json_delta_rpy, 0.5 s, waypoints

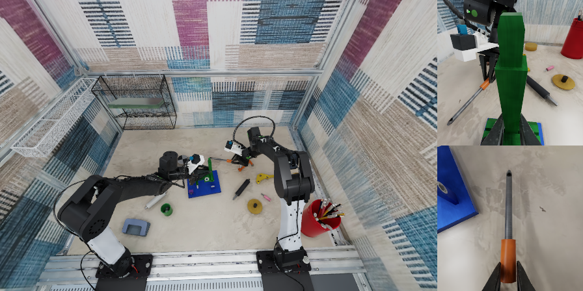R 441 -144 52, 14 62 -77, 95 -30 -7, 16. L 340 -16 132, 24 -93 -28, -97 -24 -1, 16. Camera -45 -60 794, 62 -1 -78, -3 -100 -1

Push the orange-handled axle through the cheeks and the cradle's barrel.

{"right": {"position": {"x": -145.4, "y": -45.2, "z": 46.7}, "rotation": {"roll": 2.8, "pitch": -4.1, "yaw": -36.5}, "grip": 0.00}, "left": {"grip": 0.00}}
